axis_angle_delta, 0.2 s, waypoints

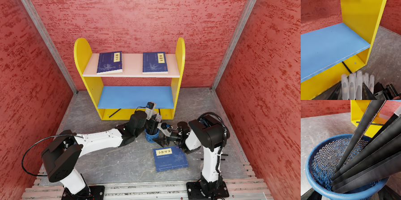R 300 -68 52, 34 90 -28, 93 -36 -2, 79. L 347 -52 194, 77 -52 -37, -56 -83 0, 29. Camera -125 -22 855, 66 -2 -75, -3 -100 0

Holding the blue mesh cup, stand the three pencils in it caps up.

right position: 0.0 0.0 0.0; rotation: 0.37 0.14 0.92 0.1; gripper: 7.4
left position: 0.0 0.1 -0.3; rotation: 0.83 0.55 -0.05 0.8; gripper: 2.6
